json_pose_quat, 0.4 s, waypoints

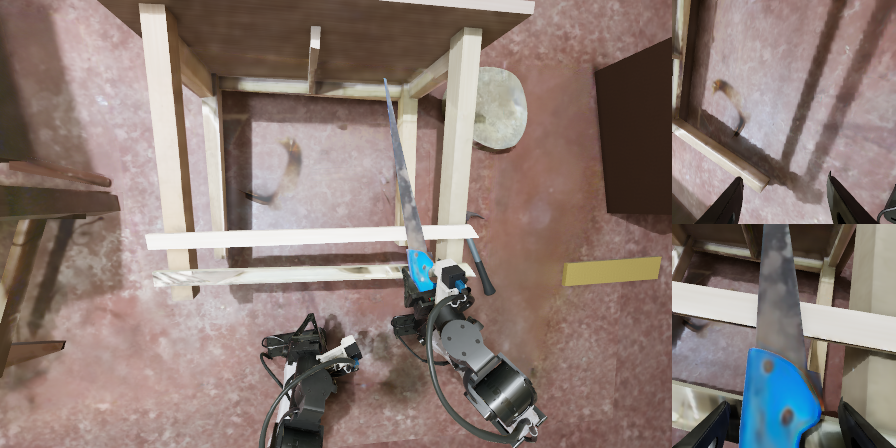R 301 -90 387, 71 6 -70, 9 -100 1, 76. L 169 153 282, 53 -22 -82, -84 -21 -49, 57. Camera 463 147 944, -8 -11 -99, -11 -99 12
{"right": {"position": [0.301, -0.090, 0.387], "rotation": [0.014, -0.922, -0.043, -0.385], "gripper": 0.076}, "left": {"position": [0.169, 0.153, 0.282], "rotation": [0.096, -0.723, 0.622, -0.285], "gripper": 0.057}}

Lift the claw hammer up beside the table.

{"right": {"position": [0.288, -0.098, 0.416], "rotation": [0.015, -0.922, -0.045, -0.385]}, "left": {"rotation": [0.098, -0.723, 0.623, -0.283], "gripper": 0.058}}
